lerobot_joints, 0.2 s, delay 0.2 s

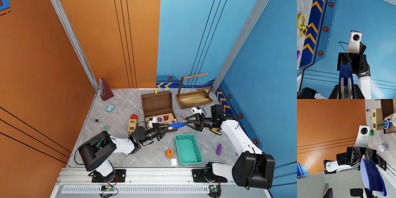R joints -6 73 54 -54 -84 23, 234 -159 254, 12 99 -10, -13 -8 -99, 40. L joints -52 90 28 68 17 -107, 225 -57 206, 37 -93 9, 23 18 96, 19. Camera -127 59 879, 65 1 -76, 0 -100 -1
{"right_j1.pos": -5.5, "right_j2.pos": 72.9, "right_j3.pos": 54.0, "right_j4.pos": -53.9, "right_j5.pos": -84.3, "right_j6.pos": 23.1, "right_grip.pos": 42, "left_j1.pos": -51.9, "left_j2.pos": 90.3, "left_j3.pos": 27.6, "left_j4.pos": 68.2, "left_j5.pos": 16.9, "left_j6.pos": -107.3, "left_grip.pos": 20}

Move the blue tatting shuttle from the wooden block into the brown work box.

{"right_j1.pos": -5.7, "right_j2.pos": 73.7, "right_j3.pos": 52.6, "right_j4.pos": -58.6, "right_j5.pos": -78.9, "right_j6.pos": 20.3, "right_grip.pos": 44, "left_j1.pos": -51.9, "left_j2.pos": 90.3, "left_j3.pos": 27.5, "left_j4.pos": 75.8, "left_j5.pos": 17.0, "left_j6.pos": -107.1, "left_grip.pos": 0}
